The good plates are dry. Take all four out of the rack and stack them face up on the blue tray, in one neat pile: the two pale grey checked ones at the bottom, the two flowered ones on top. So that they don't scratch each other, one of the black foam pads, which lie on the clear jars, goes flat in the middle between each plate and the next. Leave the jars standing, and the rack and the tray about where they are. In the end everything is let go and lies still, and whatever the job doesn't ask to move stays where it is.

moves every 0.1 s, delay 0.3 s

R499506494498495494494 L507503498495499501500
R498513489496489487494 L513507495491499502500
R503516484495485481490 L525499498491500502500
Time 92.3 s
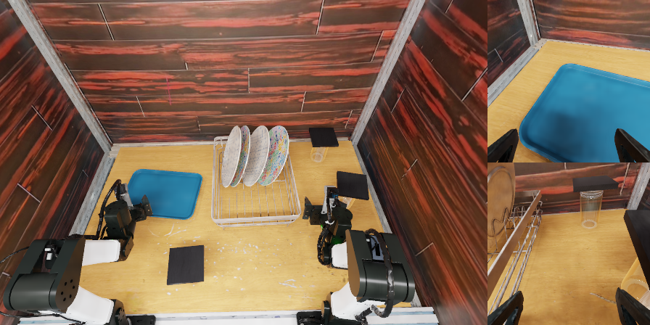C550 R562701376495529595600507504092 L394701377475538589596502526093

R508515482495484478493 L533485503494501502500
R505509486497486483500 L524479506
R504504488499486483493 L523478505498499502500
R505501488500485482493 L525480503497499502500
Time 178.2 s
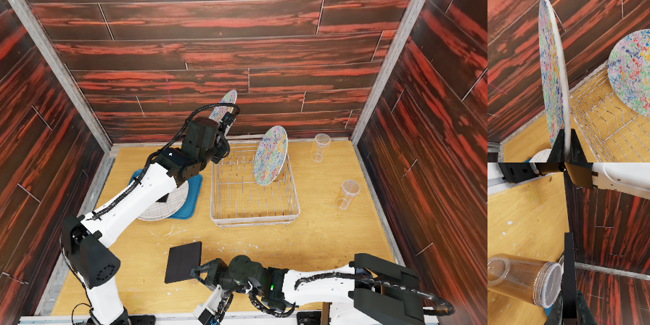C550 R460685308408531522470405508012 L475643398517544588578549460005

L477459503523514502496
L479461503523515502496
L478463503524515503496
L478463503526515503496
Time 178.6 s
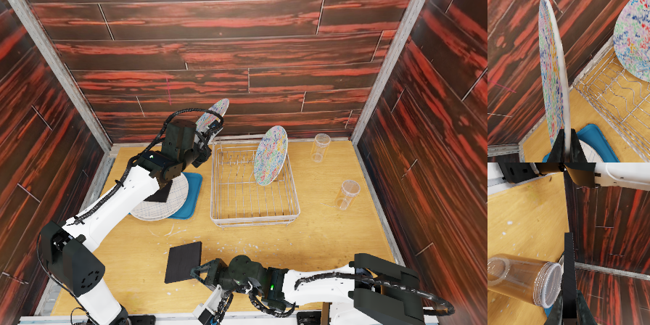C550 R460685308408531522470405508012 L462647397518548586565560453005

L479463502527515503496
L479463501528515503496
L481463501530515504496
L482463500531515504496
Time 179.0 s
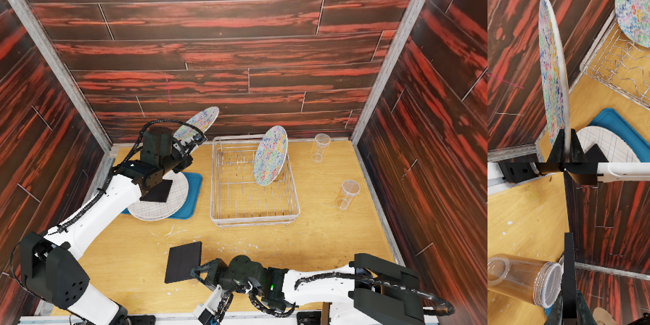C550 R460685308408531522470405508012 L448653396520548585551569449005

L484465498532515505496
L485465497533515505496
L485465495534516506496
L496456499531514502496
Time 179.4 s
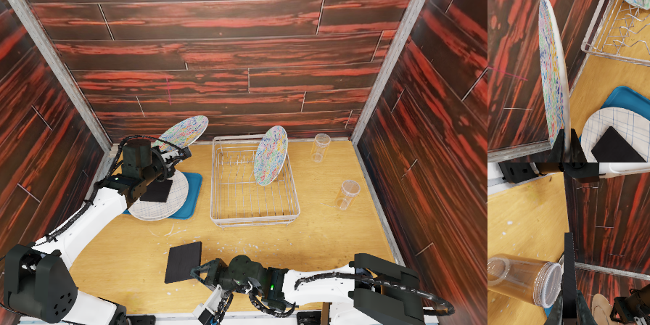C550 R460685308408531522470405508012 L435661394520546587538578450005

L497456497532514502496
L497458495533514503496
L491465489534515506496
L494462493530513504496
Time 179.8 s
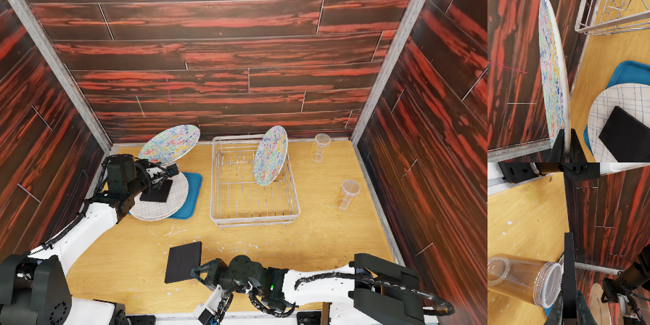C550 R460685308408531522470405508012 L424669391521542588525585453005

L494463492531512505496
L495462489532513507496
L492466483534514509496
L495464487531512507496
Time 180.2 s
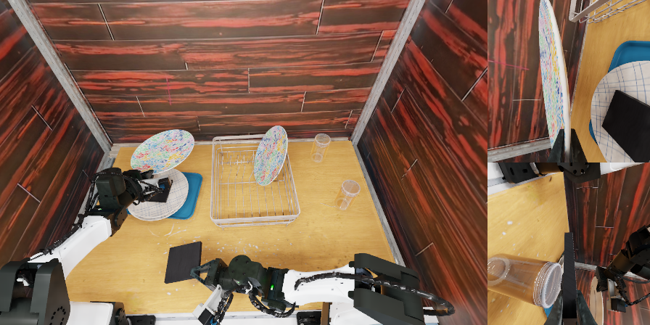C550 R460685308408531522470405508012 L416675387522537590516590459005

R501496498499498498490 L496466487531511509496
R502492495498497496490 L497468486531511510496
R502487493498496494490 L495474483532511512496
R501484492498496496490 L497473486529510511496
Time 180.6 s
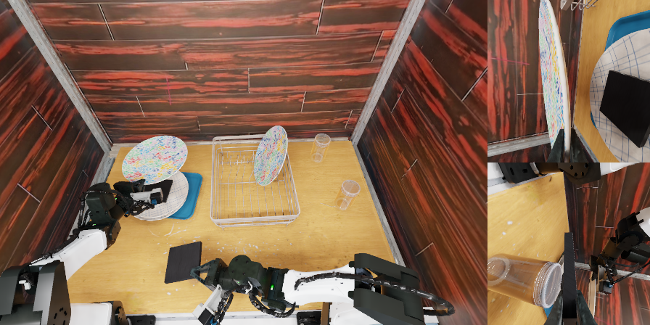C550 R460685308408531522469405508012 L408681381521532592506594466006

R496472498500495500490 L503480491526509509496
R492464504501494504490 L508489495522510508496
R488453507501493507490 L508500494519509507496
R490455507502494508490 L508497494517509505496
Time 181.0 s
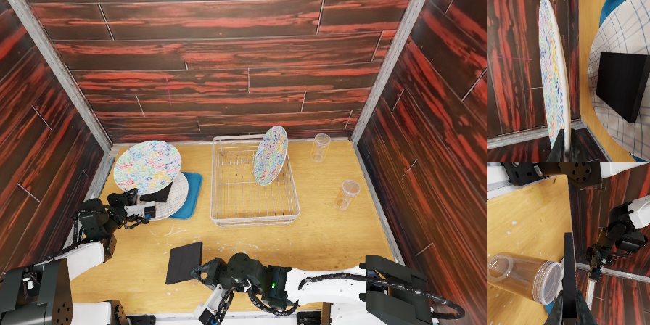C550 R460683307409536520465407509012 L402686376519525595495597475006

R489461513502495507490 L509497495514508502496
R489469521501496505490 L511495498512508500496
R487472528501497504490 L512496499511508499496
R487478522501497503490 L512495499510508498496
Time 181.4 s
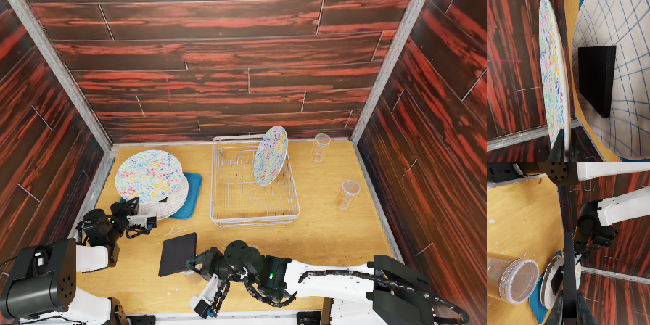C550 R457674310407531518469405507012 L400698373518527594489596474006

R490484512501496502490 L512495496508507497496
R493488506500496501490 L512491496508507497496
R494488505500497501490 L511488496508506497496
R495488506 L511488497508506497496
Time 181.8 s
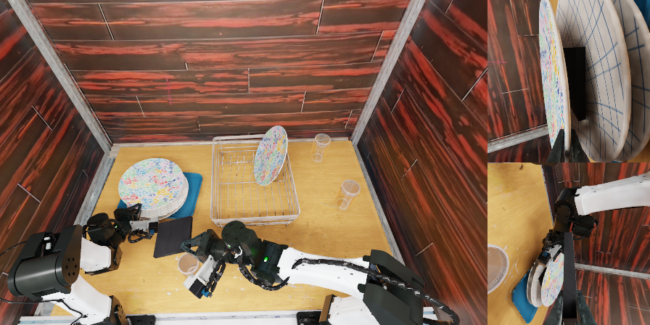C550 R454667320406528520473404507012 L400706372518532593489594469006

R496488505501498502490 L511491497507506496496
R496489504501498502490 L510494496506506496496
R496490504501498502490 L510496495504505496496
R495488504501498502490 L510498494503505495496
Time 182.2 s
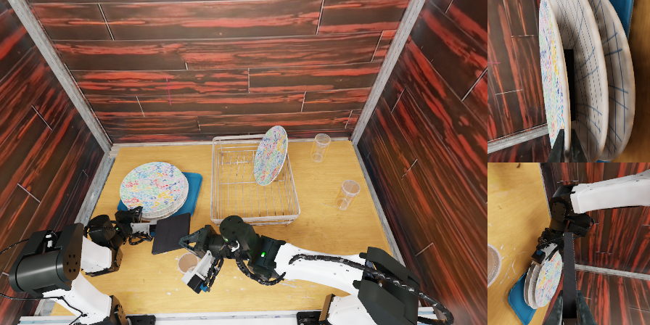C550 R453666322406528519473404507012 L400708371518534592489594467006

R495486505502498502490 L510501493501505495496
R495485504502498503490 L510503493501505495496
R496487502502498502490 L510503493501505495496
R497489500501497502490 L510502493501505495496
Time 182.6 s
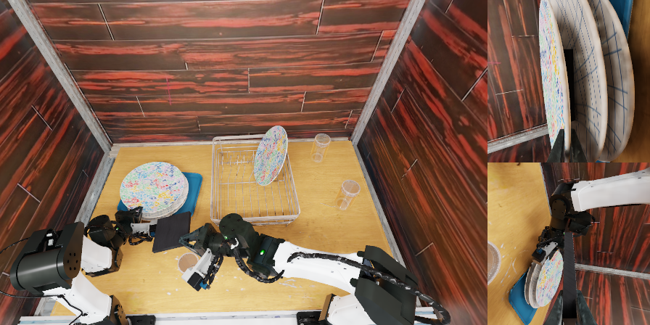C550 R453667323406528519473404508012 L400708371519534592489594468006

R497489500501497502490 L510502493501505495496
R497489500501498502490 L510502493501505495496
R496489500 L510501493501505496496
R497491500 L510501495501505497496
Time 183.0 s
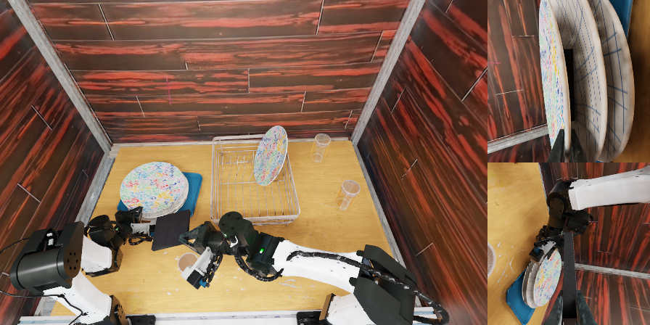C550 R453666324406528519473404507012 L400709371519534592489594468006

R498495499 L510500496501504498496
L508499498501504499496
L505498499
L503498500
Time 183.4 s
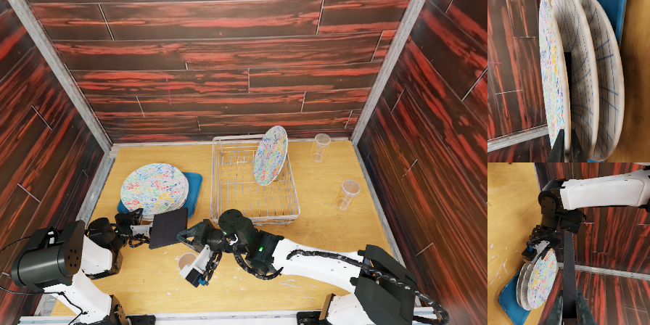C550 R452663324405525518475403506012 L401709370521533592492594468006

L501497502
L501497502
L500497502
L499497502
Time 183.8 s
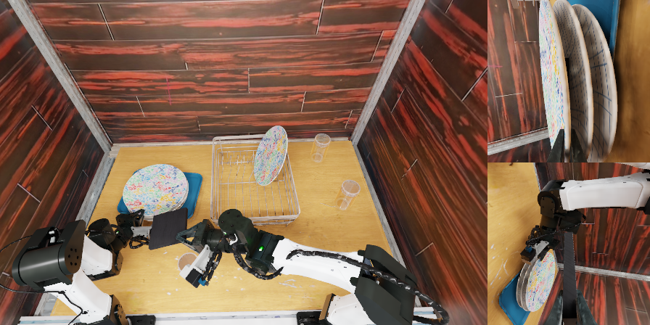C550 R452663324405526517475403506012 L402710369523533592493595468005

L499497502
L499497502
L500498502
L500498502
L499497502
L499498502
L499498502
L500498502
L500498502
L500498502
L499498501
L499498501
L499498501
R498498503500498501490 L501510492495500499514
R496495506500497501490 L502523483490500498512
R494493507500495502490 L503535474485500497509
R495493504500495502490 L503541471483500496500
R493491510500494502490 L502539463481500495500
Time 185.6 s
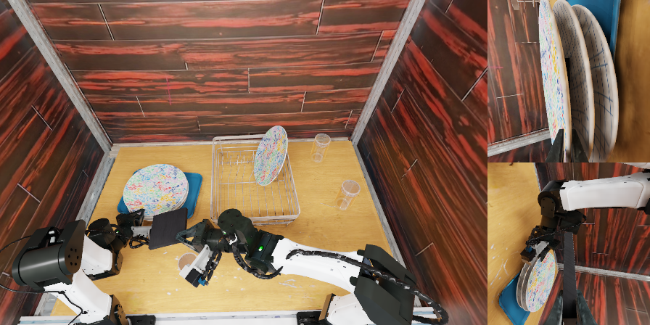C550 R451663324405526517475403506012 L403709369524532592491595469012

R490487518500493503490 L498535458480499495500
R487484529500493504490 L500535450478499493500
R487484532500493505490 L504536447476501491500
R490490521500493503490 L507537454477502491500
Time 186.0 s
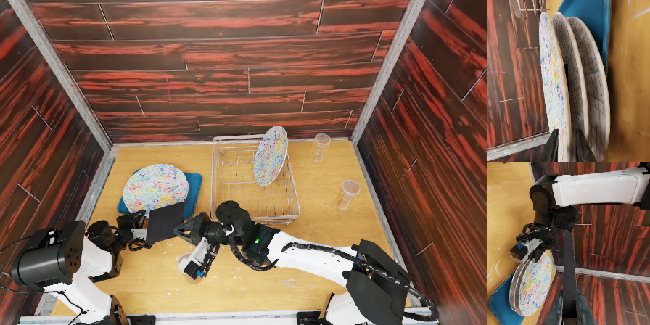C550 R449661329404524514477403506012 L404710367527532591491595469017

R490490520500492504490 L503525466480502489500
R489487523500491504490 L499513475483502488500
R491489520500492504490 L498509479485501489500
R493491520500494503490 L500501485488501490500
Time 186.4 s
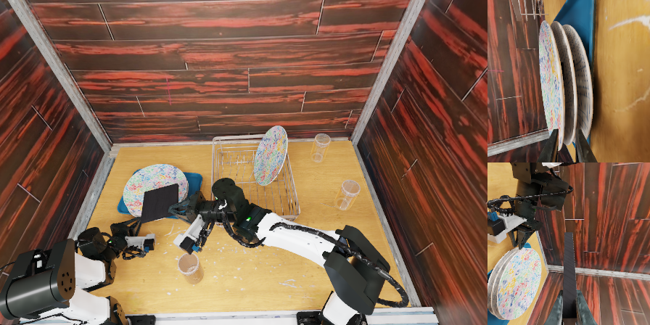C550 R445656341403519512481402505012 L403708359530535589493594465017

R494494515500493503490 L504500486488501489500
R491491519500493503490 L502494489490500489500
R493494515499494503490 L501498490490499490500
R495494518499495503490 L504498490490500489508
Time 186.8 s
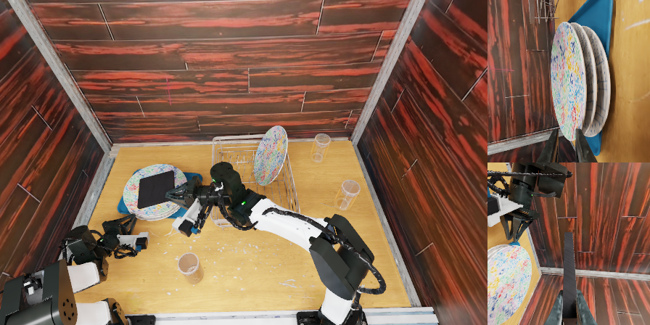C550 R442652350401515508485401503012 L401700358533531589495595468017

R494495519498495503490 L507497490489500488508
R492492525498494504490 L509490491491501488500
R495495517498496502490 L506499492489499489500
R496497516497496502490 L505501493489500490508
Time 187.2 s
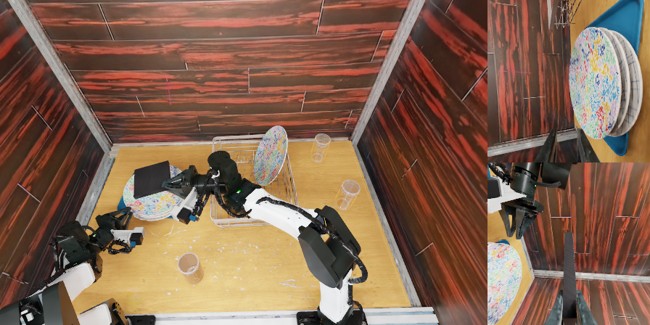C550 R439648357401511504489401501012 L401688359536524590495597476022

R495496515497495502490 L503499495490499490508
R493495521498495503490 L503489496493500491505
R496500519497496502490 L502492497493499492500
R498503517496497501490 L502492497493499492509
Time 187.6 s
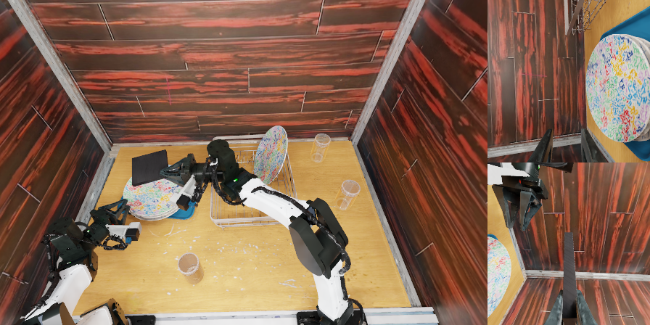C550 R436645364400507502493400499012 L402677359539518590496598482029

R497501514497497501490 L502492498493499492508
R495498515498497502490 L503486498494499493500
R496500512497498501490 L503491499493499493500
R498504511496498500490 L504492501493500493500
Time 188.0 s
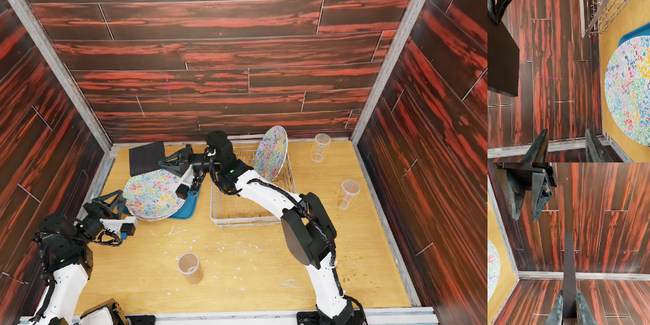C550 R434643371400503499497400498012 L403665359542510590496600491038

R499505510496498500490 L505494503492500493500
R499505509497498500490 L505493504492499493500
R499506508497499499490 L504494504492499494500
R499507506496499499490 L500505504490497493500
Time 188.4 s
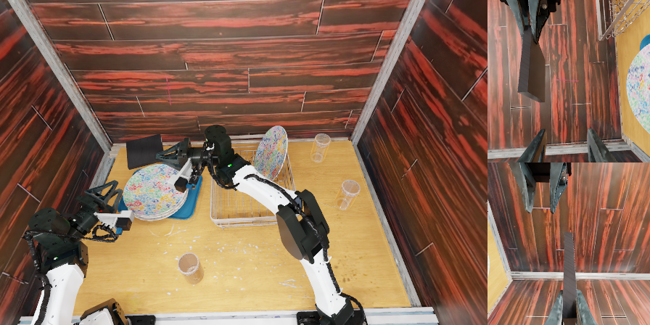C550 R433640375400500498500400496012 L405653359544503590494600500040

R500507504496499499490 L499511505489497493500
R500509502496499498490 L500514506488497493500
R501509502496499498490 L500513506488498493500
R501509502496500498490 L498513507489497493500
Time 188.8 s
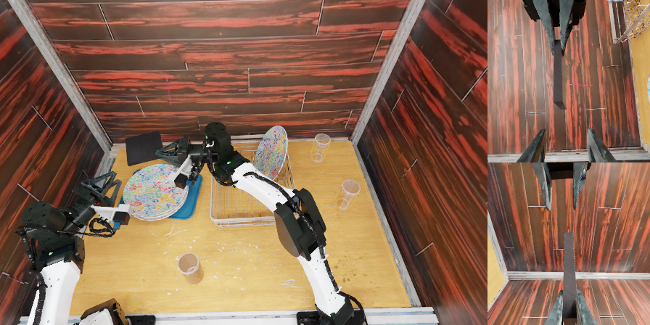C550 R432639377400499498501400496012 L408643359547497588492599507040

R500509502496500498490 L497516508488496493500
R500509502496500498490 L498518508488497493500
R500508502497500499490 L497516509488496494500
R500506501 L495517509488496494500
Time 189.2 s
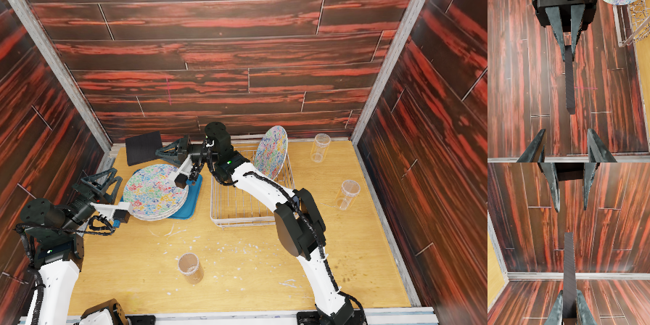C550 R432639377400499497501400496012 L410639359550496587492599510040

R500503500 L494519510487495494500
L493524510486495493500
L492526510486495493500
L491528510486494493500
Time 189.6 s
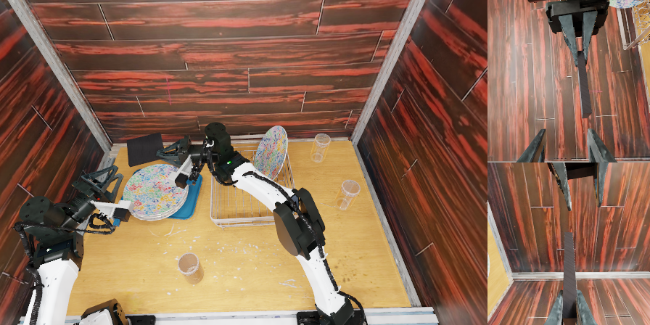C550 R432641378400500497500400499012 L412636359552494585491599512040

L491527510486494493500
L491527510486494493500
L491527510486494493500
L492526508486495494500
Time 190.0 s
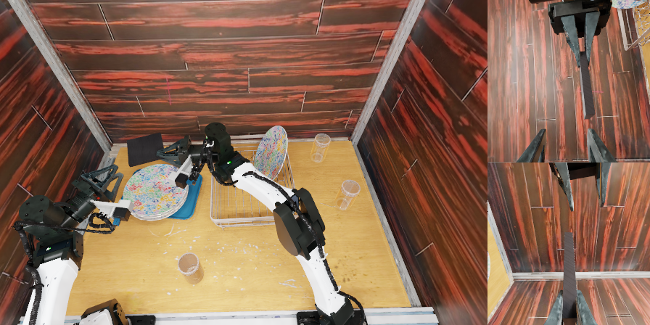C550 R432642378400500497500400499012 L412636359552494585491599513040

R500498499 L494523506488496495500
L497518503491498496500
L499513501494499498500
L500509500497500499500
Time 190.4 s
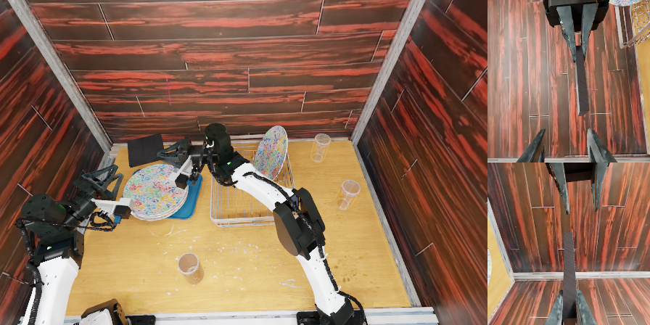C550 R432642378400500497500400499012 L411639360549497587494600506040

L501506499
L501503499
hold
L501498499
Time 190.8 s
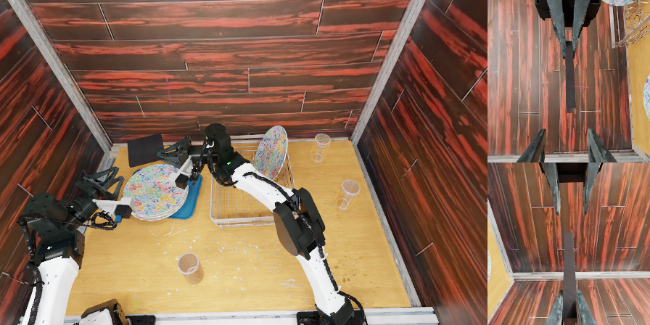C550 R432642378400500497500400499012 L410642361547501588497600500040

L501498499
L501498499
L501498499
L501498500
hold
L500498500
L500498500
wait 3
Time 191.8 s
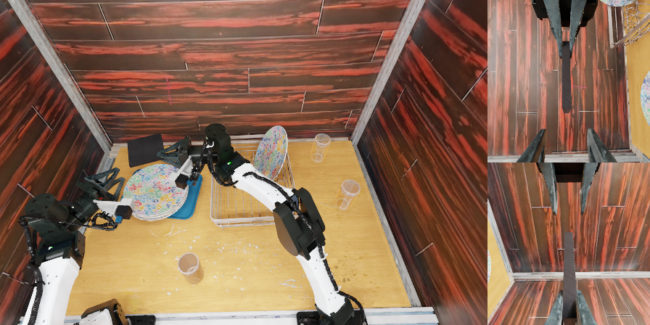C550 R432642378400500497500400499012 L410643361547502588497600499040

hold
hold
L504497509502498499500
L508494518504497497500
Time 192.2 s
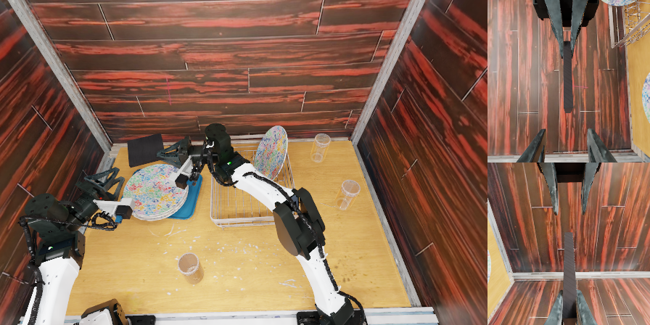C550 R432642378400500497500400499012 L410642361547501588497600500040

L513495527503497497500
L512496531502496497500
L511494529501497498500
L510488526502497498500
L503482518504497499500
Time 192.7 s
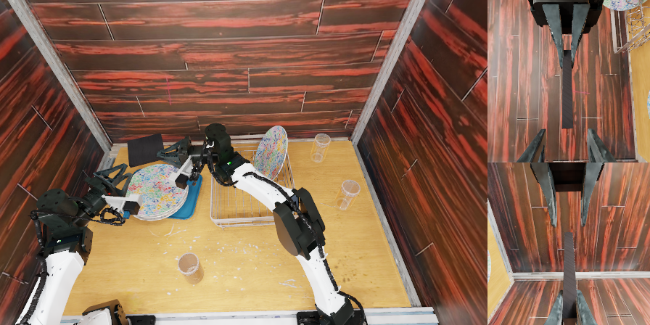C550 R432642378400500497500400499012 L415644366549500587498600501040

L499483510504497499500
L495485505503497499461
L496485504503497499461
R500496500 L496489503502498499483
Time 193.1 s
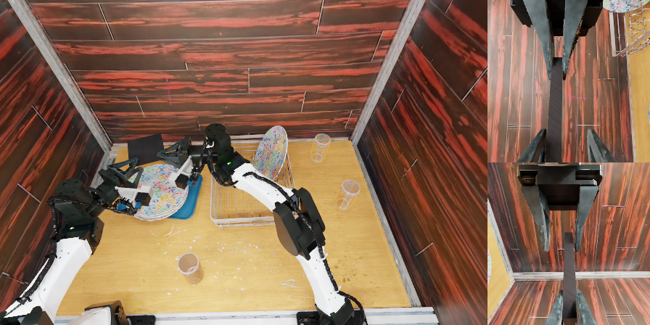C550 R432642378400500497500400499012 L419646373550502587499600499040

R501496500 L496492503501497500489
R500496500 L496493503501498500490
R500496500 L496493503501498500490
R500497499500499500525 L497494503
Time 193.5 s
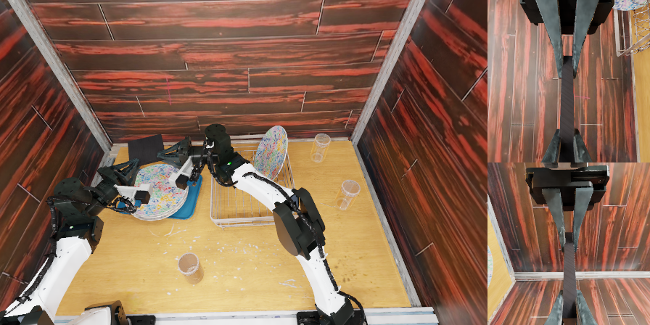C550 R432643378400501497499400500011 L419644373549500587500600501012

R500498500500500499525 L497495502
R500499500500500499519 L498497501
hold
L502501498
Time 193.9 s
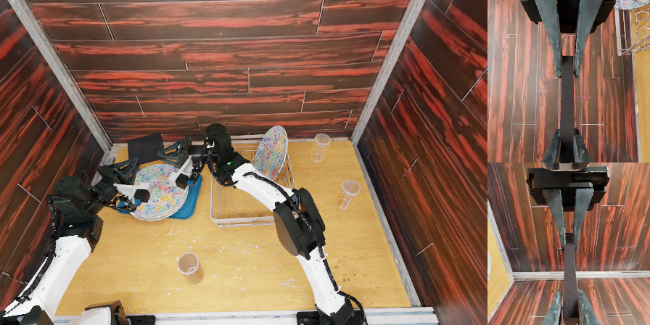C550 R432642378400500497500400499025 L419642374548499588499600501012

L503501498
R514500497501498500521 L493500498501501500490
R527500495501496500521 L483500498502501501490
R538506498498499497511 L477509502500498502490
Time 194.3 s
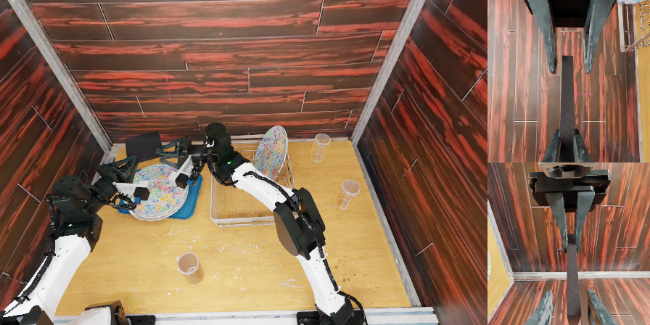C550 R432642378400500497500400499035 L418642374547499588499600502012

R544510504495502495500 L480519506498497503490
R544515507493504493500 L486527508496496503490
R532518504492503493500 L490525506497497504490
R518508504493503492500 L491533507495496504490
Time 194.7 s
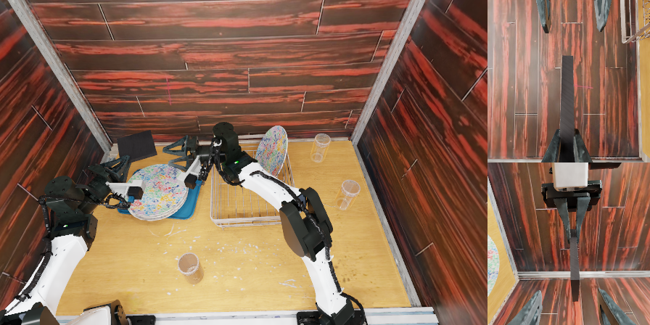C550 R440642378400502496498400501055 L412642375543499590499600502012

R508498504494504492500 L491541509494494504490
R504486505496505491500 L491549512492493504490
R503485504498505493500 L493541509493494504490
R509481504499505495500 L494538508494494505490
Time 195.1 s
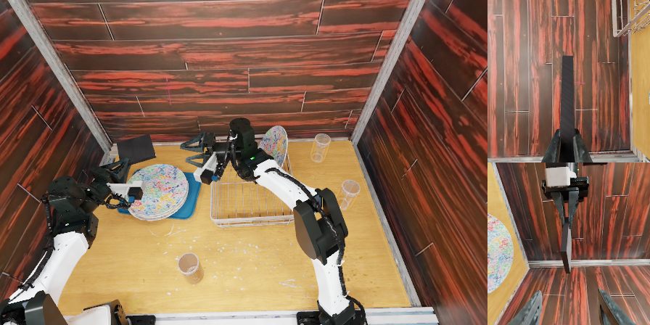C550 R450643381400508501492401506055 L409649377541504591497600497012

R515482504500506495500 L496537508494494505490
R518474505501506496500 L497545509493494505490
R517475505502506497500 L497540507493495505490
R527480505502506498500 L498539507494495505490
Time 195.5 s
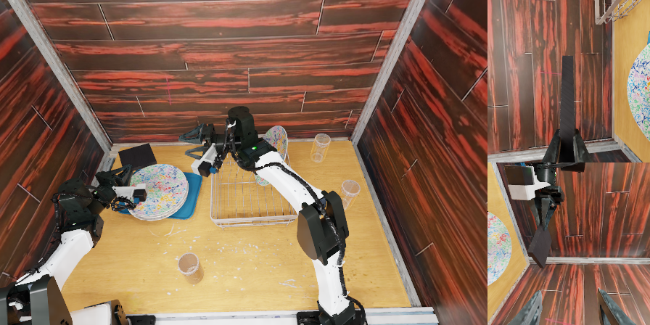C550 R451635382401513504488401506055 L406661381534512593496599488012

R535490505501507498500 L499535508495495505490
R543495507500508498500 L500541509494496505490
R534501507499506498500 L500535505495497504490
R533507505498505499500 L500533503497498504490
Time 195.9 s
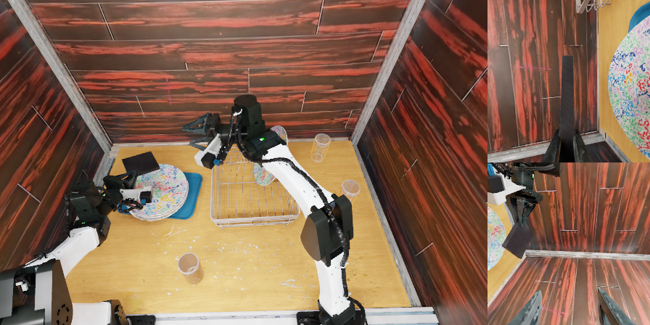C550 R457625383401513509487401502055 L405672384528521594495598479012

R534513503497504499500 L502532502498499504490
R539516502497504499500 L504537503497499503490
R532508503499503500500 L504530501498500503490
R533505501501504501500 L503526497498500502490
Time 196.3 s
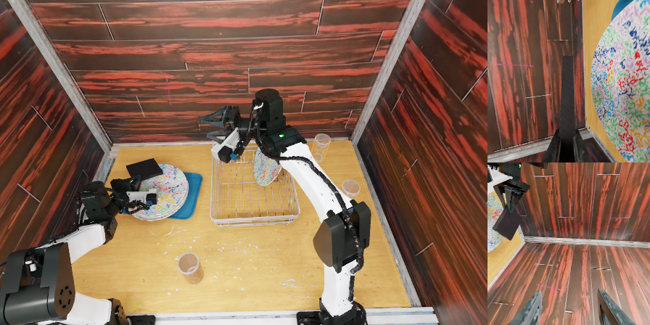C550 R470622385403514518486401502055 L404683387523528593494596473012

R534506499500504501500 L503523495499501502490
R539510498499505500500 L504528494497502502490
R532506500500504500500 L504526494497502501490
R533505500500505500500 L504517494
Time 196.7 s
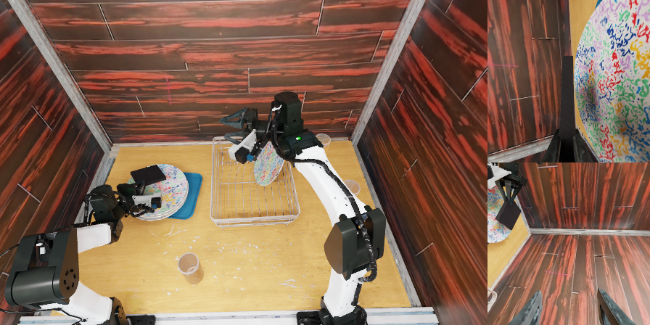C550 R482624386404515524486401505055 L404692388522532592493595468012

R534506500500506500500 L504507495
R540508499499507500500 L504504496
R532507501500506500500 L504505495
R532505500500506500500 L504506495
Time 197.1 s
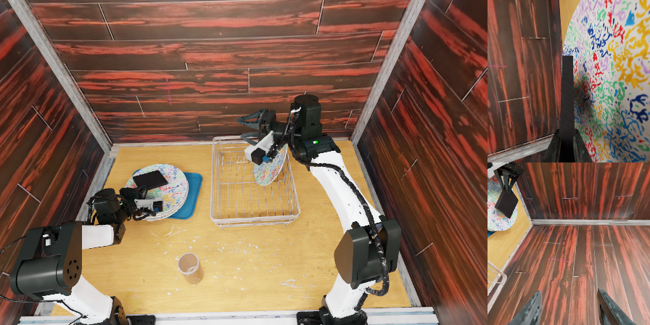C550 R494624387406515531486401506055 L404698387522535591494593465012

R533506500500506501500 L504506495
R539507500500508501500 L503504497
R532506501500506501500 L503502499
R531506500501506500500 L502501499
